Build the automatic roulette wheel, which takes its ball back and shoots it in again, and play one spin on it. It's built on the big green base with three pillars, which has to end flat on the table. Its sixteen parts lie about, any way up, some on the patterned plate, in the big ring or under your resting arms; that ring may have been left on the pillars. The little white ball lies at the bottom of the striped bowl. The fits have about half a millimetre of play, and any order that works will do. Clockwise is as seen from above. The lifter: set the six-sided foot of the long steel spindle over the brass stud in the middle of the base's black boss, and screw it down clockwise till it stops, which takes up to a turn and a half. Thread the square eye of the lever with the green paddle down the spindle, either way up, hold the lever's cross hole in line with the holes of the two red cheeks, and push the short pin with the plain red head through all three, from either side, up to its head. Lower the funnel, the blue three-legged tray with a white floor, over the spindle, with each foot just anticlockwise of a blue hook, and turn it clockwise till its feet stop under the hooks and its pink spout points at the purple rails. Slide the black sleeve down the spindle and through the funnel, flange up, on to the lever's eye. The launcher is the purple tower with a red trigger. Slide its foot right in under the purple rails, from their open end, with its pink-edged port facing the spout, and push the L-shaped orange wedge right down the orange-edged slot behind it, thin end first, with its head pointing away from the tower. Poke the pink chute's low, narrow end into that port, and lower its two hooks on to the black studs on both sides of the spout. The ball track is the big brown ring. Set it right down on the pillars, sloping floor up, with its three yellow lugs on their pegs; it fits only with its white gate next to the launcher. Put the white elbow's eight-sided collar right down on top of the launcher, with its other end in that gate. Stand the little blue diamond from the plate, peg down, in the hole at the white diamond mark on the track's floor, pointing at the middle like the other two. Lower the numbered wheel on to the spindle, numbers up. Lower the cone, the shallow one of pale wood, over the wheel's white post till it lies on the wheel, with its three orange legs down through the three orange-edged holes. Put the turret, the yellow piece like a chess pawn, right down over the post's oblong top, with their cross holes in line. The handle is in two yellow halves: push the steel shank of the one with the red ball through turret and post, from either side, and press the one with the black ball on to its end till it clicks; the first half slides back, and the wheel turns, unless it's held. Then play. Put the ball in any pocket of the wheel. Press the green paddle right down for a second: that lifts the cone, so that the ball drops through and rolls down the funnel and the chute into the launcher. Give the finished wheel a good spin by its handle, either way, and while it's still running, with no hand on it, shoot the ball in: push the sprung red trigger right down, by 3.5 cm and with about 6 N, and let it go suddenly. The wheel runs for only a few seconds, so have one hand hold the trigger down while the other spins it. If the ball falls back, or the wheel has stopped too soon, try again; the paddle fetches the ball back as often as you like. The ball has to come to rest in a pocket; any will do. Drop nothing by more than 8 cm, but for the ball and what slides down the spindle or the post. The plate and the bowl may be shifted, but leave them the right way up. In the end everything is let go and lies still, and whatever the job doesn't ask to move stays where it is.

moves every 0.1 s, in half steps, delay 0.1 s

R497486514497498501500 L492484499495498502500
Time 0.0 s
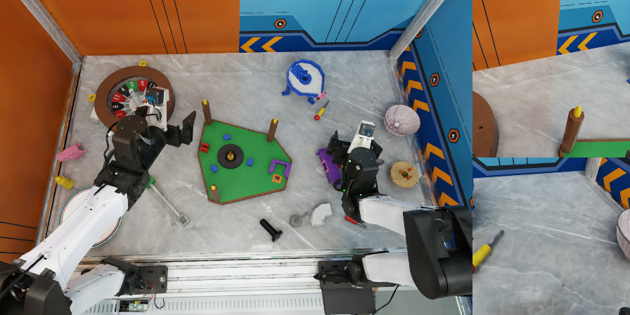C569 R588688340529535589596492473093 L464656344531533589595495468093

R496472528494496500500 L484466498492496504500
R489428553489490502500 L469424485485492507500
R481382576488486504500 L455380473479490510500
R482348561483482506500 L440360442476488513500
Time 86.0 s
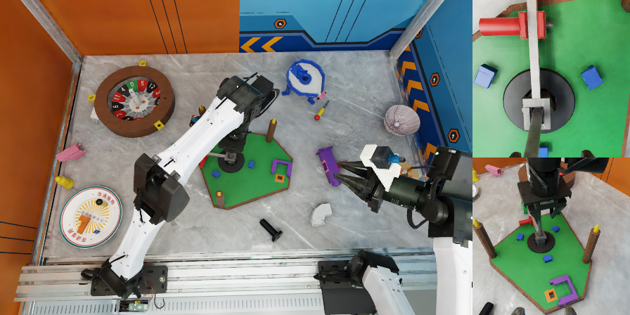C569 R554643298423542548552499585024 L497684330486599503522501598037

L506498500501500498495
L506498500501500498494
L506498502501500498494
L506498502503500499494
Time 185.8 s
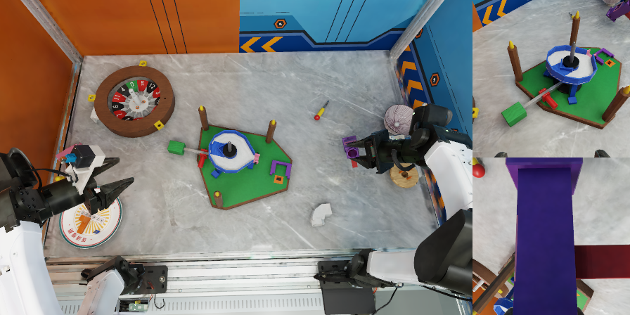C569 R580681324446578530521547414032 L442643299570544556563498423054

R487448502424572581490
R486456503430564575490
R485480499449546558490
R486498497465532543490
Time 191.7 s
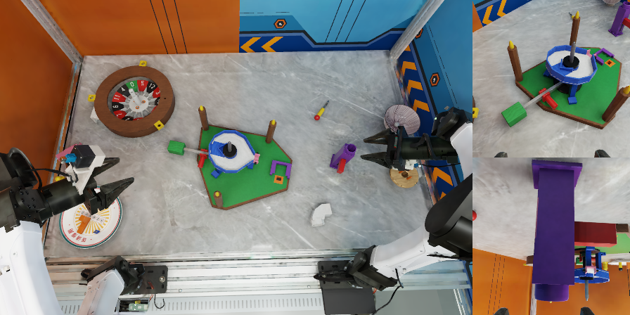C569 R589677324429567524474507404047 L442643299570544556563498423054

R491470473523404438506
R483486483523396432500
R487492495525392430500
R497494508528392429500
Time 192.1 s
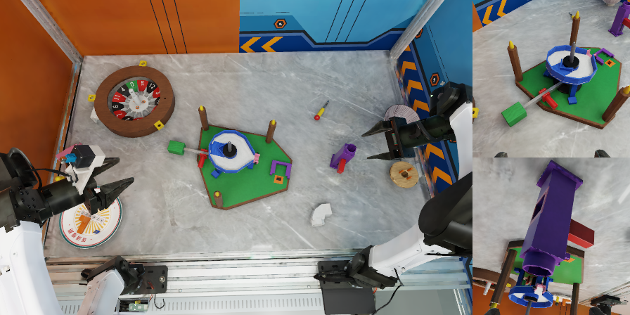C569 R586672323446584504523520405055 L442643299570544556563498423054

R499496515530392430500
R498498518529392427500
R496508518526404435500
R497512525529414443500
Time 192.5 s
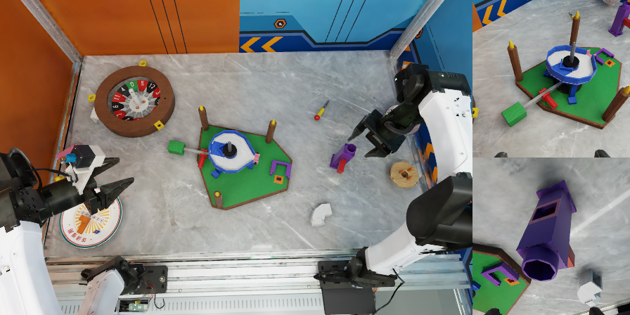C569 R581674323477597492575513435055 L442643299570544556563498423054

R507522522526440458500
R513528517521462471500
R516518521519480482500
R513510524519488488500
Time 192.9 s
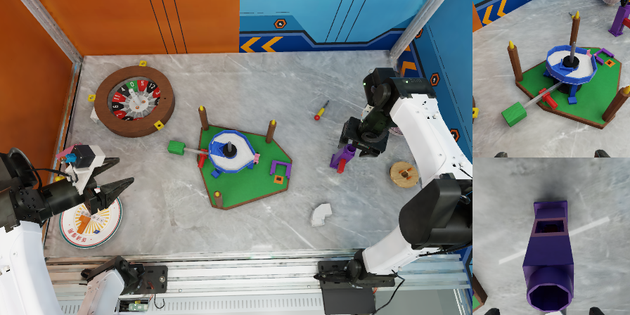C569 R580681323496600492592501461055 L442643299570544556563498423054

R506494524520492492500
R501486520517494495500
R500480517516496497500
R499480515514496497500
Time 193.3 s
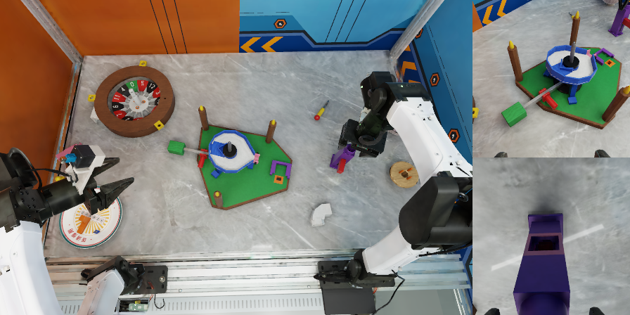C569 R581683324499600494593499463055 L442643299570544556563498423054

R500480513514496497500
R500480511514496497500
R499480508511496498500
R501488504507498498500
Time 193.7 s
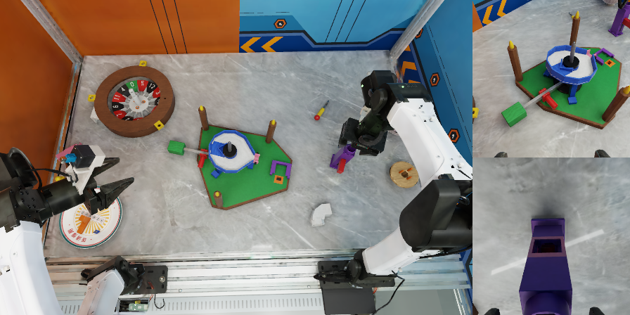C569 R581682325500600498593500464055 L442643299570544556563498423054

R501496503
hold
hold
hold
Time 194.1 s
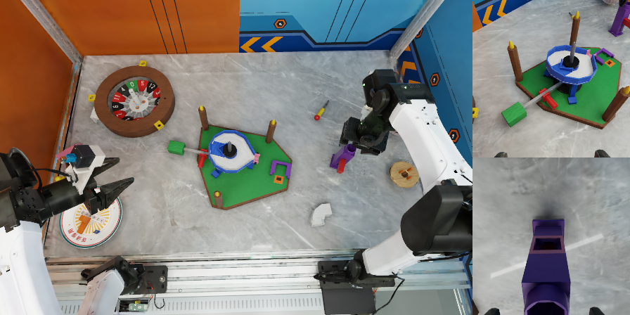C569 R581681326500600500594500465055 L442643299570544556563498423054

R499516502
R499530502
R500544500
R499544502
R500540506
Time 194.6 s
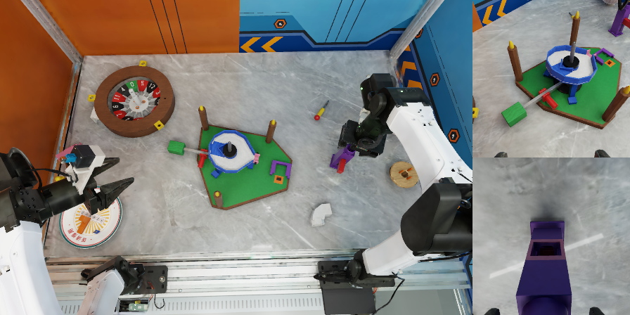C569 R581684325500600499594500465055 L442643299570544556563498423054

R498534510
R499532508
R500530506
R499530504
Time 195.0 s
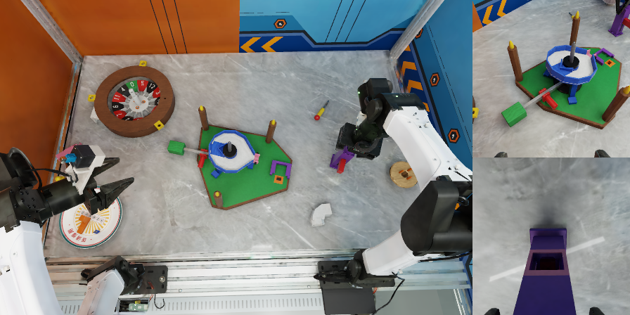C569 R581688326500600501594500465055 L442643299570544556563498423054

R499532502
R500534500
R500530500
R500526500
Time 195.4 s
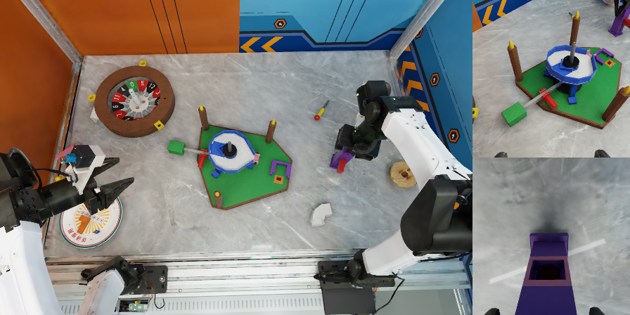C569 R581690326500600502594500465055 L442643299570544556563498423054

R500520500
R501520498
R499520497
R499520496
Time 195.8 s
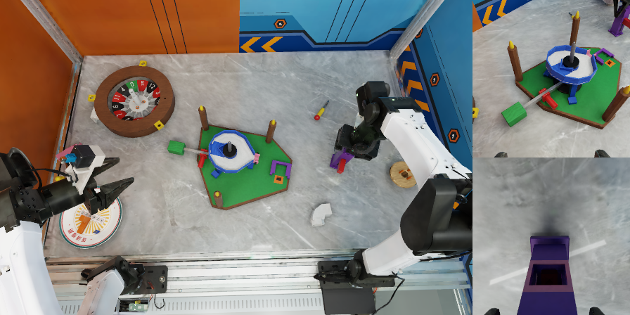C569 R581691326500600503594501465055 L442643299570544556563498423054

R499516496
R501508498
hold
hold
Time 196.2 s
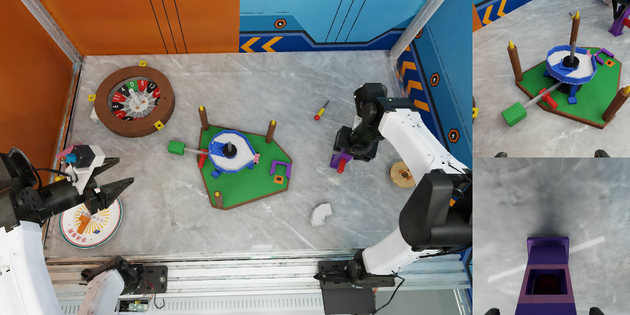C569 R581693326500600500594500465055 L442643299570544556563498423054

hold
R500498500502500501460
R500498500502500501460
R500498500502500501464
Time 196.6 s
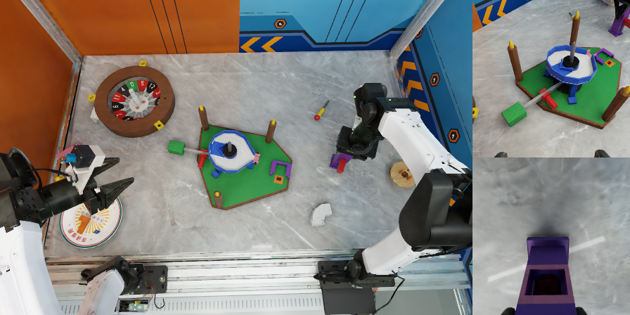C569 R581693326500600500594500465034 L442643299570544556563498423054

R500498500502500501468
R500498500502500501468
R500498500500500500468
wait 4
R500492500
R501484498
R497466497498498499490
R494448498500494500490
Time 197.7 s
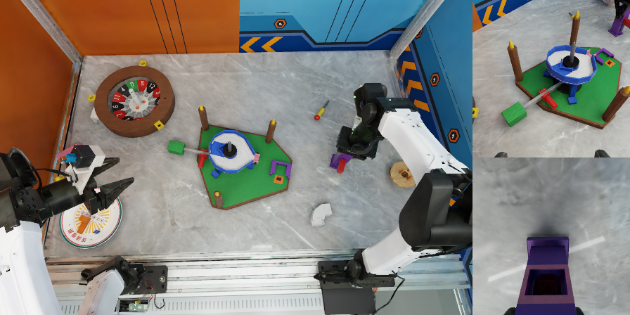C569 R581693326500600500594500465032 L442643299570544556563498423054

R474436497500476500490
R455430496502456501490
R426438486502430501490
R413442477504414501490
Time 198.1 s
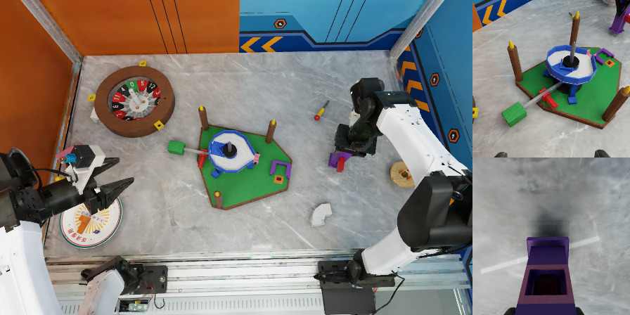C569 R577688325500600498597499477032 L442643299570544556563498423054

R407446468504404501490
R408448466504400501490
R409452465504398501490
R411456463504396501490
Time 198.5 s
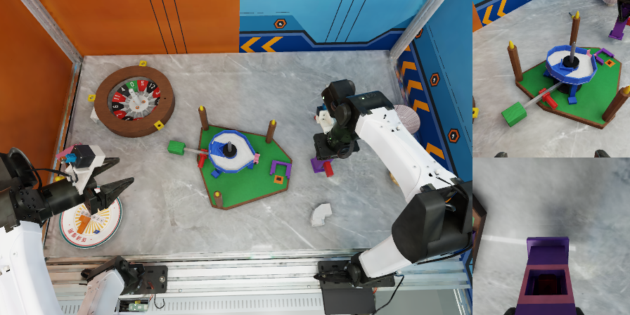C569 R561684320501600498597500525032 L442643299570544556563498423054

R410464461506398502490
R411470459505398504490
R413476453505398504490
R415484448505398504490
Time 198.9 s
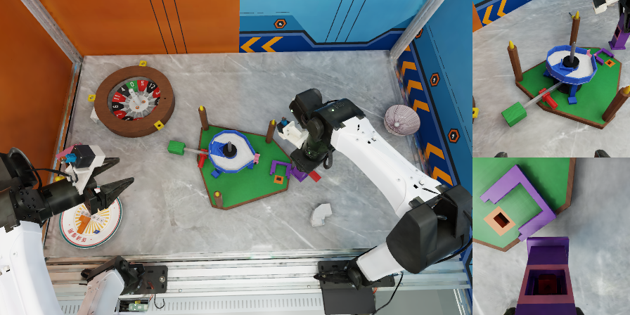C569 R546683313501600498571501571032 L442643299570544556563498423054

R426490452505410504490
R437496456503422503490
R464504476503446503490
R482508491503466503490
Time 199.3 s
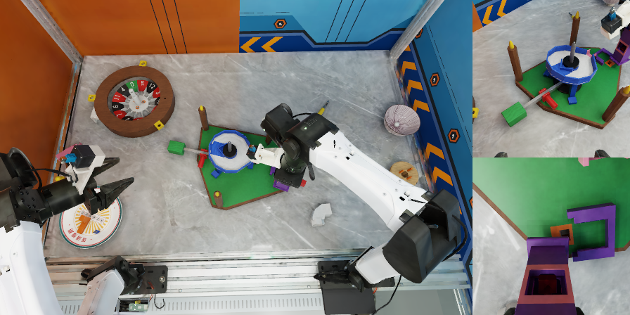C569 R534683305501600499532501595032 L442643299570544556563498423054

R495514502501482503490
R499514508501490503490
R499512508
R500512506
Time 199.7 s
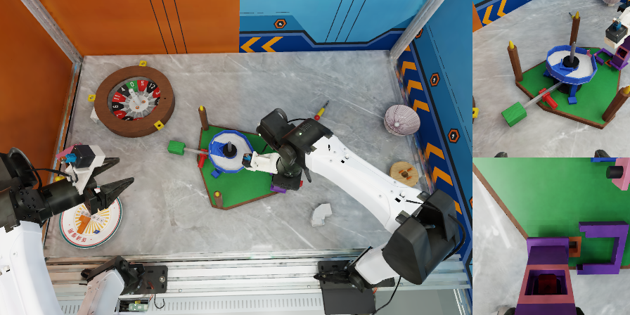C569 R532685305500600500522500598032 L442643299570544556563498423054

R501510504
R503506503
R504506501
R504506499
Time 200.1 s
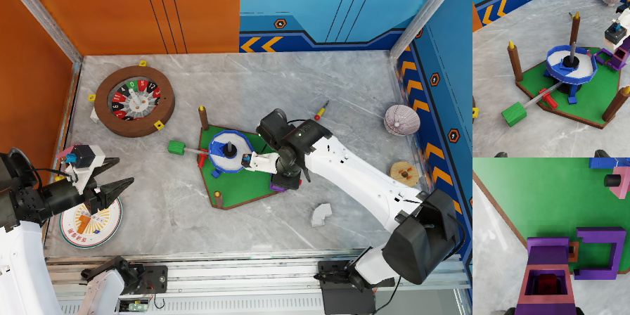C569 R532686305499600501520499598032 L442643299570544556563498423054

R504506499
R504504499
R503504499
R501504498
hold
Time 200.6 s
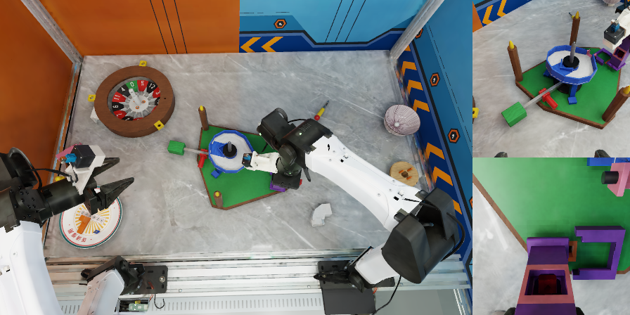C569 R532686306500600500521500598032 L442643299570544556563498423054

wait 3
R499502502
R501508503
R501512504
R502516505
R501514503
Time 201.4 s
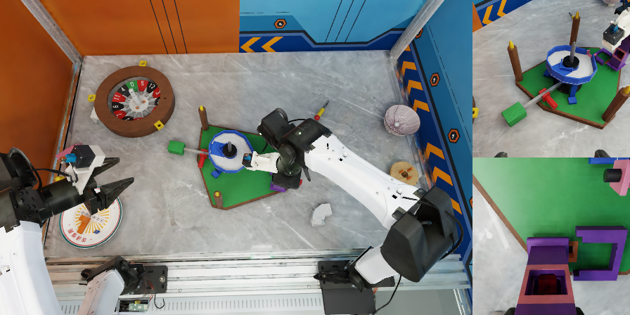C569 R532687306500600500521500598032 L442643299570544556563498423054

R499508502
R499504502
R501504504
R502504507
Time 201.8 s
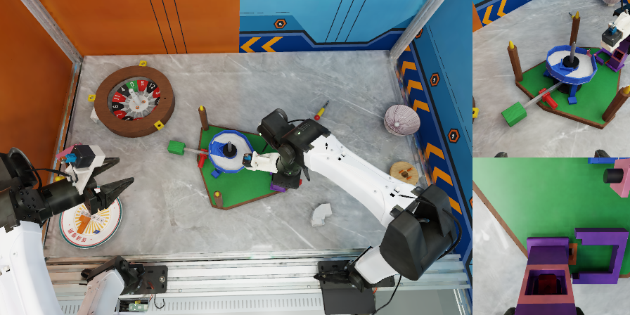C569 R533688306500600499521501598032 L442643299570544556563498423054

R505504510
R502502511
R500500511
R500500511
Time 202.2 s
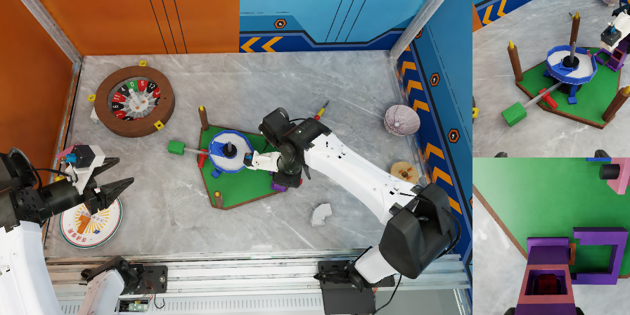C569 R533689307500600499521502598032 L442643299570544556563498423054

R500500511
R500500511
R500500511
R500500511
R501500509
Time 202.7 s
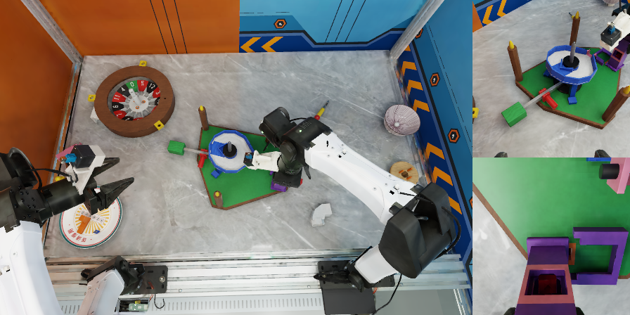C569 R533689307499600498521502598032 L442643299570544556563498423054

R499500508
R499500508
R500500506
R500500506
R497500501
R496498499504502501490
R495498496
R494498494506504500490
R494498494
R496498492
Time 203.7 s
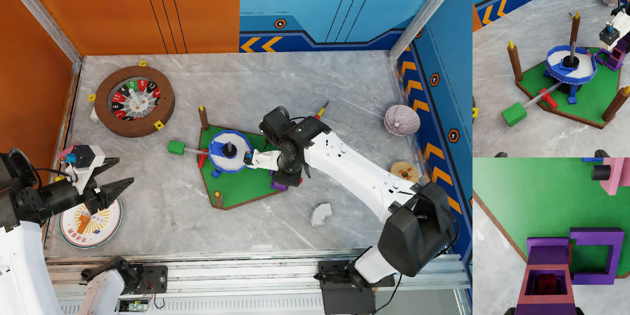C569 R533689308500600499521502598032 L442643299570544556563498423054

R498496493
R498496493
R498496493
R498496495
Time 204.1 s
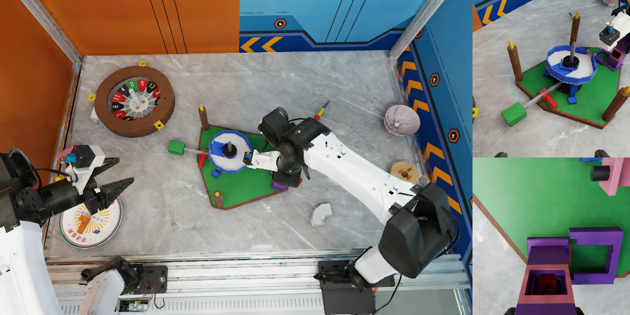C569 R533689307500600500522500597032 L442643299570544556563498423054

R499496496
R499496496
R499498497
R499498497
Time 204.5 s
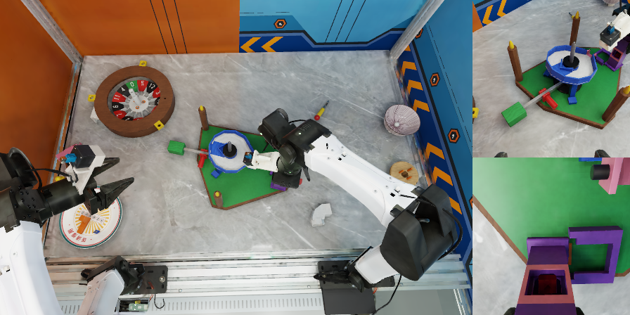C569 R533689307500600501523499597032 L442643299570544556563498423054

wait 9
R501498498497498501490
hold
hold
hold
R502500501
R501500503
R502500507
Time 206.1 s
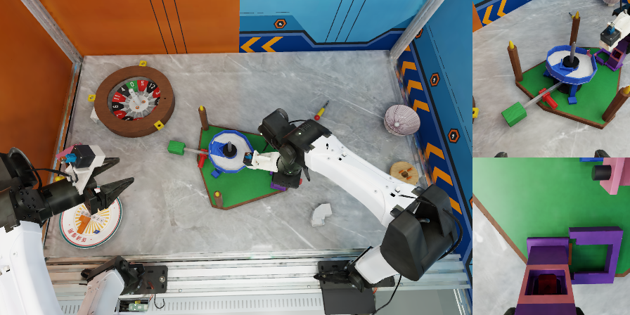C569 R533689307500600501522499598032 L442643299570544556563498423054

R500500511
R500502513
R501502515
R499502515
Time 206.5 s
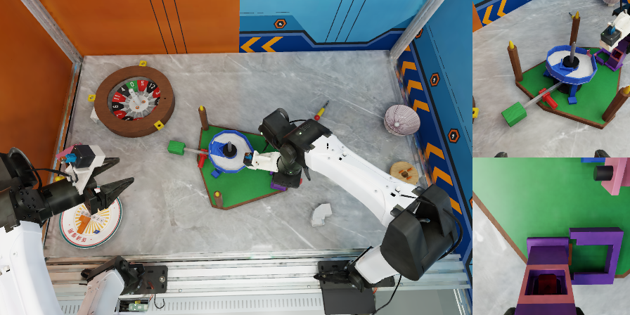C569 R533689307500600501521499598032 L442643299570544556563498423054

R499502515
R500502513
R500502513
R500502513
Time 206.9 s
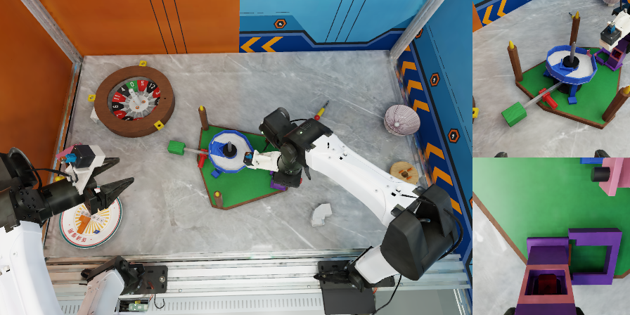C569 R533689308499600501521499598032 L442643299570544556563498423054

R500504511
R501506504
R502504501
hold
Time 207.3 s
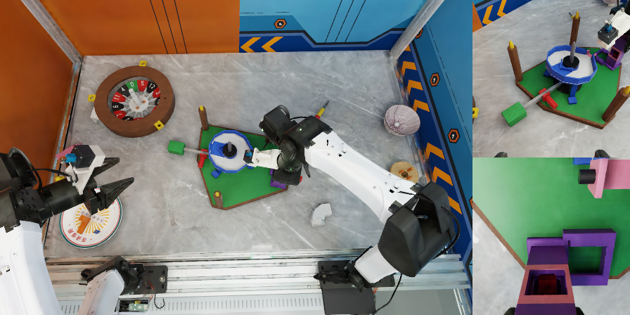C569 R533689309499600500522500598032 L442643299570544556563498423054

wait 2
R500502500501500498514
R500502500501500498512
R500500500500500500511
hold
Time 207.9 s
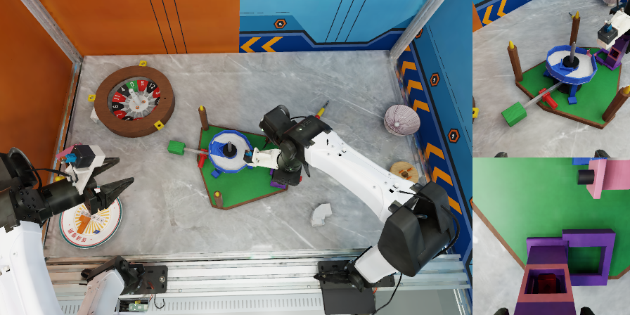C569 R533689309499600500522500598044 L442643299570544556563498423054

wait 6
R500490500
R500478500
R500452500
R504432495
R515410488503500503500
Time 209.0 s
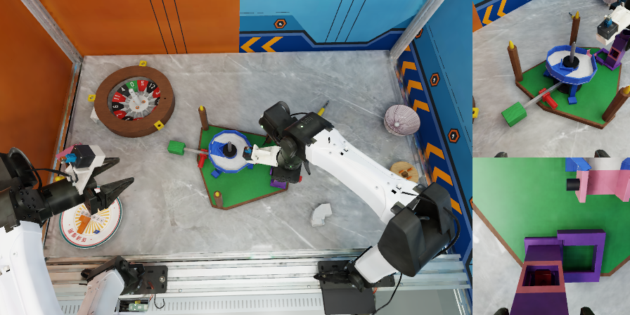C569 R532685310498600502522499598044 L442643299570544556563498423054

R525398479505500504500
R540384468510500508500
R545368463517498512500
R551366455520498514500
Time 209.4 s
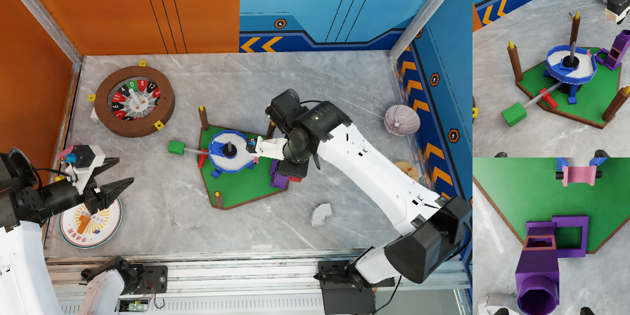C569 R534671310495600506522495597044 L442643299570544556563498423054

R552372451520498514500
R551390453515492516500
R551406459510486521500
R540440485499470532500
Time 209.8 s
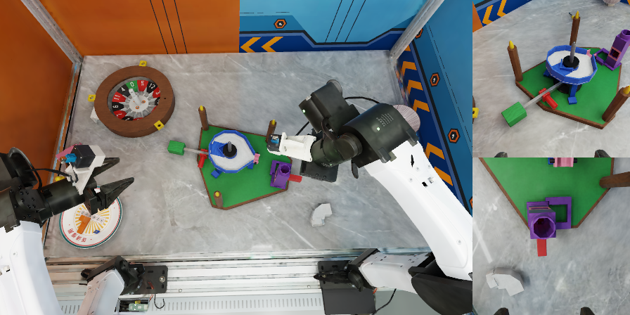C569 R542651305487598517522486596044 L442643299570544556563498423054

R523464506491456543500
R518498519490452550500
R514518524493452555500
R525542501501466549500
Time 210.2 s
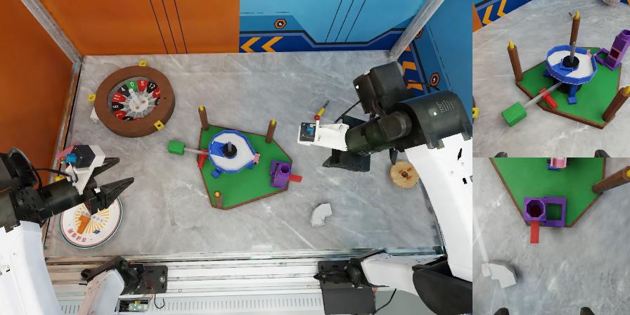C569 R552646308469594513514491599044 L442643299570544556563498423054

R537558481507482545500
R540568459514496537500
R539558452523506532500
R530560453528510527500
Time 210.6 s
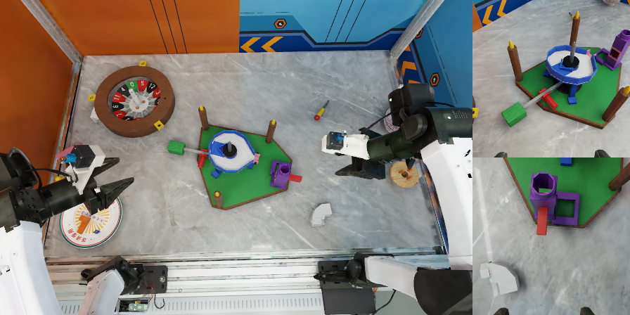C569 R562659305453588509513497599044 L442643299570544556563498423054

R524570458526512527500
R504578484524510534500
R485580507522506540500
R457570537520500550500
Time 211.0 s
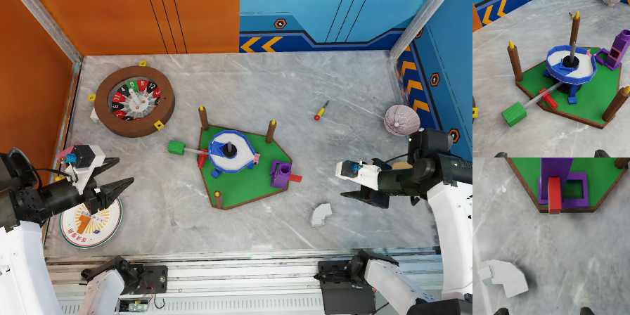C569 R568673297445581520524492597044 L442643299570544556563498423054

R439562556519496560500
R426556558515494569500
R418552551513492575500
R410540531512492572500
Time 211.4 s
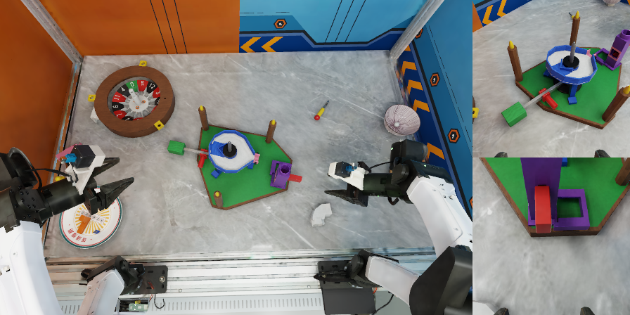C569 R561687303427565521525496597044 L442643299570544556563498423054

R410528520513492569500
R418510515514494554500
R425500518513496541500
R443488517511500528500
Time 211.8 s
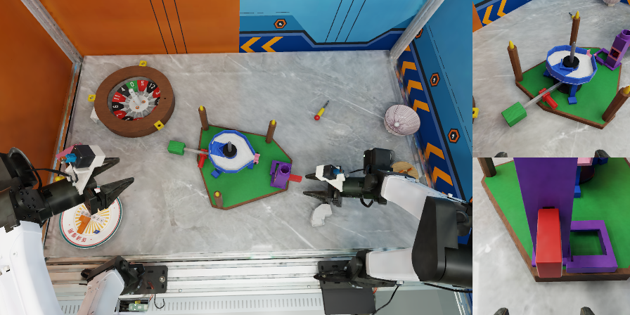C569 R549697305412544518521502598044 L442643299570544556563498423054

R456484516507500522500
R473482509502502518500
R483484500501500515500
R487488489497498514500
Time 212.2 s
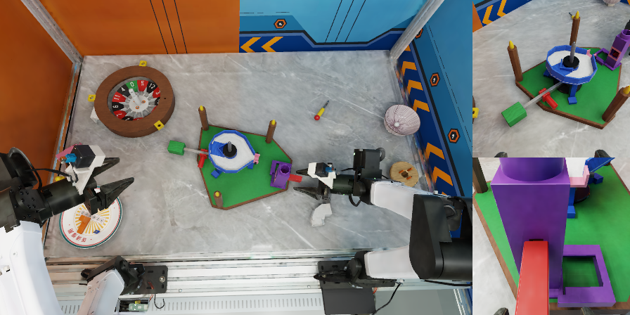C569 R544697308410539522523498597044 L442643299570544556563498423054

R487490483496496511500
R488492481496496511500
R488492481496494511500
R489492483497496509500
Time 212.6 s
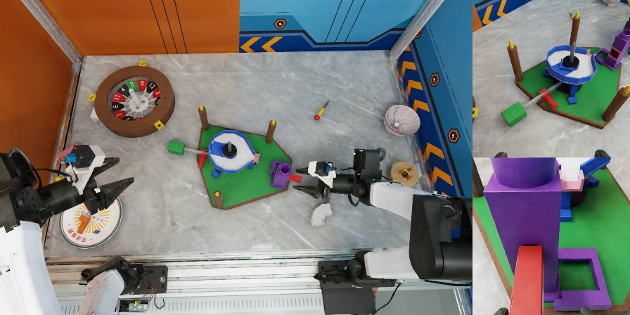C569 R543696308410537522523499597044 L442643299570544556563498423054

R493492491500496506500
R496496492
hold
hold
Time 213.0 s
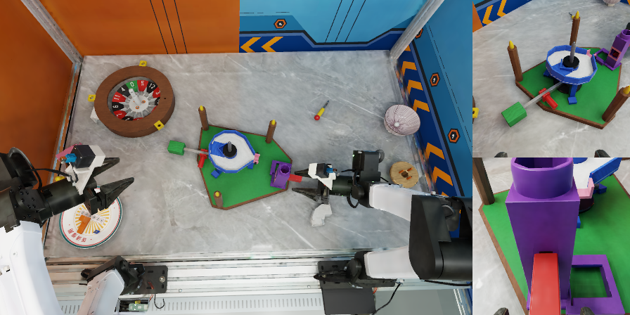C569 R542695307408534520522501598044 L442643299570544556563498423054

hold
hold
R495502502
R486506503
R474510507
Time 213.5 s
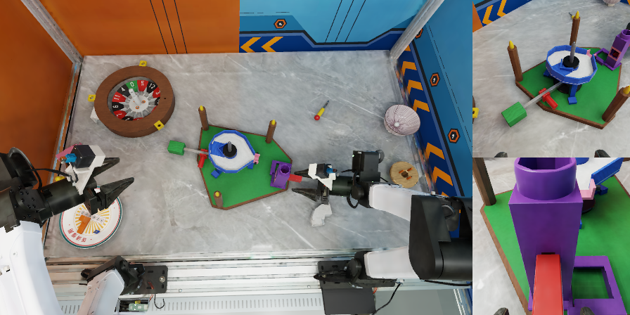C569 R542695306408533519521501598044 L442643299570544556563498423054

R467514516
R464518523
R466522530501508496500
R471520532502510494500
